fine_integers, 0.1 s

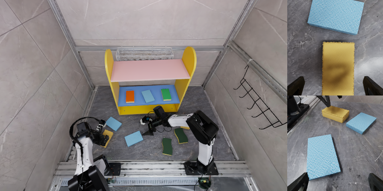R 253 66 64, -15 86 -49, 98 18 1, 91. L 190 353 71, 43 -13 -89, -35 -94 -3, 90. Camera -120 61 888, 64 0 -77, 0 -100 0
25338,6573,6366,-13999,-16915,-8307,9133,18990,35317,7144,29583,-5393,7074,9014

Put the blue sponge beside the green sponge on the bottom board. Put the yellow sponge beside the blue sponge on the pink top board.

21701,8523,5295,-11673,-17475,-7044,9180,18710,34504,7136,29134,-5438,7053,9162
